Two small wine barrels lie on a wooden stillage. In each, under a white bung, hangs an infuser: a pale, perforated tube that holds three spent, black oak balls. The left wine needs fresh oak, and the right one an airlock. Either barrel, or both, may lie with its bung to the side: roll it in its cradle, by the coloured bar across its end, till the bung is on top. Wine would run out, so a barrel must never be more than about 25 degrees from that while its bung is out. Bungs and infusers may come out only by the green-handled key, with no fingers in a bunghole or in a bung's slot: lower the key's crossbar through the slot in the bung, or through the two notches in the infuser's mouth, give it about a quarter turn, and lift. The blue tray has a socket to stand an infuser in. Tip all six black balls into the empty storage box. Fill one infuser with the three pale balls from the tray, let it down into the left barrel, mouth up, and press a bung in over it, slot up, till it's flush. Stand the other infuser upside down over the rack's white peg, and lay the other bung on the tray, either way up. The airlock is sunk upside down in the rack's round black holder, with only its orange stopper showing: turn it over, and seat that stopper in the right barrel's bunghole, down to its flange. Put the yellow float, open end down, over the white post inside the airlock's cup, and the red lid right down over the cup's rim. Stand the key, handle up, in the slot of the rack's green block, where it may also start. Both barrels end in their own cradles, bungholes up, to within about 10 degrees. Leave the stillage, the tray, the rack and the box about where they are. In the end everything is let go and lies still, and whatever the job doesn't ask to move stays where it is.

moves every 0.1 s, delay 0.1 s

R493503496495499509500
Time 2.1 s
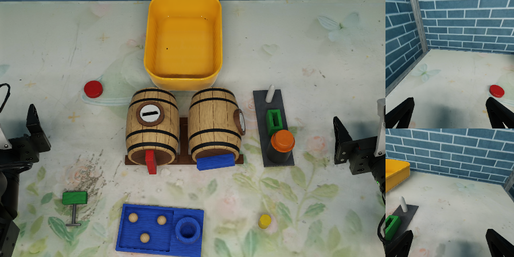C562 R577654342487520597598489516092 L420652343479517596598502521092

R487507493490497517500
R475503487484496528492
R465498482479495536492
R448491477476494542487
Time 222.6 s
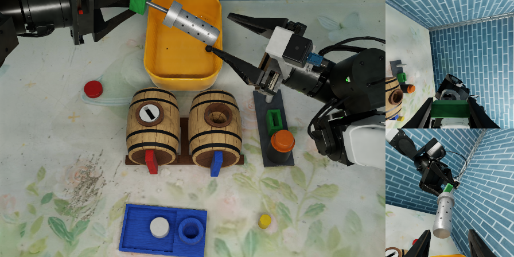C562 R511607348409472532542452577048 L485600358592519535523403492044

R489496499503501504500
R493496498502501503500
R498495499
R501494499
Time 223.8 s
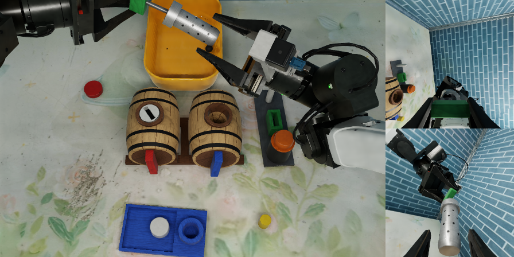C562 R507606347410469532544452576048 L485600358592519535523403492044

R500500500500500500460
R500500500500500500460
R500501500500500500472
R500501500500500500475
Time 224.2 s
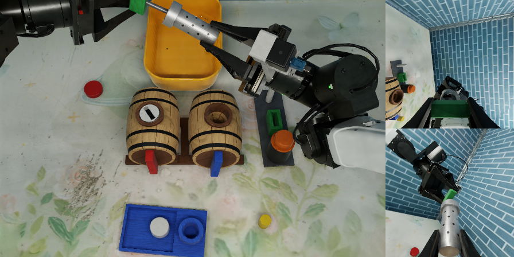C562 R507606347411469532544452576026 L485600358592519535523403492044

R500501500500500500475
R500501500500500500475
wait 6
R501500499492496502490
R502500498485493505490
R503500498478491507490
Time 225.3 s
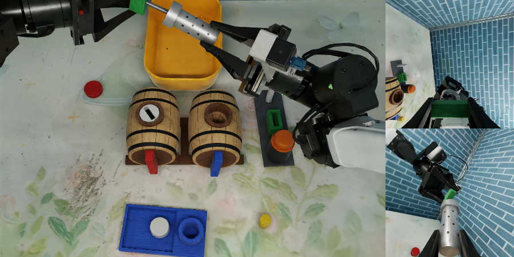C562 R507606347411469532544454578026 L485600358592519535523403493044

R505501498474490508490
R506502498473489508490
R506503497472489509490
R506503496473489508490
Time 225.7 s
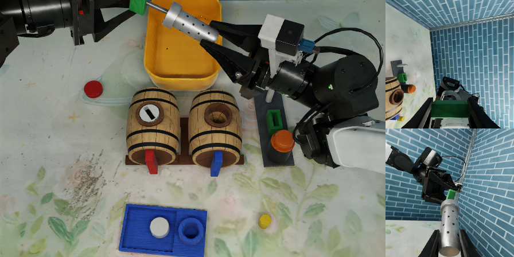C562 R507606347411468532540476588026 L485600359592519535523403493044

R506503496475490508490
R506503497476490507490
R506503497477491507490 L499498500
R506503497478491506490 L499498500
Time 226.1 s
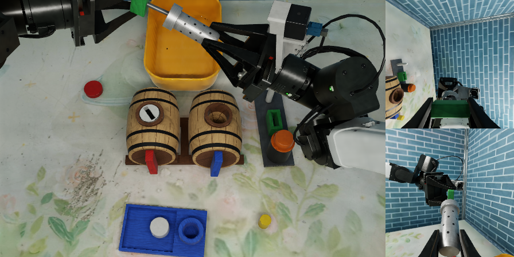C562 R508606347411468531532502595026 L485601358592519534523403493044

R507503497478491506490 L499498501
R507502497481492505490 L499498501
R507501497484493504490 L499498501
R506501497492496501490 L499498501
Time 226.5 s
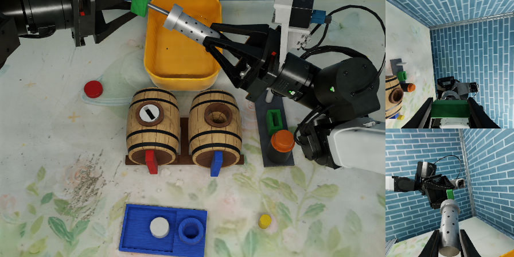C562 R508606347411468531526519595025 L485601358592519534523403493044

R506500496499499499490 L499499501
R505499495506501497490
R505499495510503496490
R505501495514504495490
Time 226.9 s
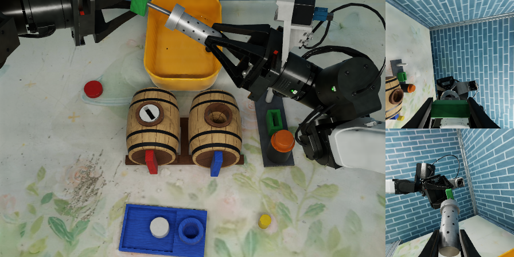C562 R508607347411468532526521594025 L485601358592519534523403493044

R505503496516505494490
R505505496512503495490
R505506496507501496490
R505505495498498499490
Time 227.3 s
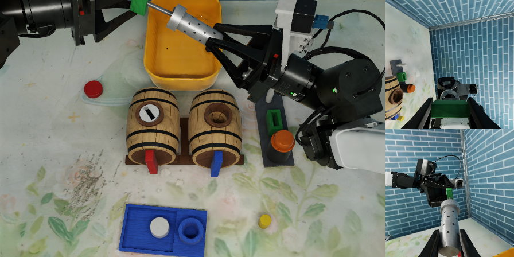C562 R509607347411468532531509595025 L485600358592519534523403492044

R505504494491495502490
R506503494492495502490 L501501498
R508500494494496501490 L501501497
R509501495500498499490 L501501497
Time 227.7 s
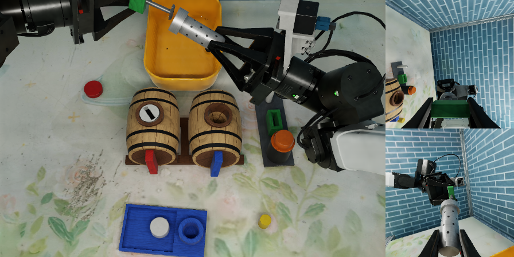C562 R510608346411468532528514595025 L485600359592519536523403492044

R509501495504500497490 L501501497
R508500495505500498490 L501500497
R506500495504500498490 L501500498
R505499495503500498490 L501500498
